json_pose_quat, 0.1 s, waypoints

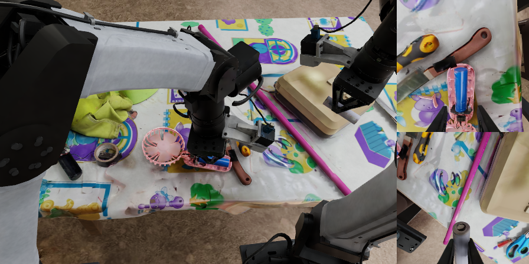R 235 -327 167, 5 6 -100, 68 -74 -1, 18. L 221 -95 55, 0 -14 -99, -95 30 -4, 37. Camera -84 -1 570, 57 -12 -82, -12 -99 6
{"right": {"position": [0.235, -0.327, 0.167], "rotation": [0.017, -0.931, -0.363, -0.033], "gripper": 0.018}, "left": {"position": [0.221, -0.095, 0.055], "rotation": [0.042, 0.589, -0.805, 0.055], "gripper": 0.037}}

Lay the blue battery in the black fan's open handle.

{"right": {"rotation": [0.018, -0.929, -0.367, -0.033], "gripper": 0.003}, "left": {"position": [0.223, -0.095, 0.043], "rotation": [0.045, 0.587, -0.806, 0.060], "gripper": 0.036}}
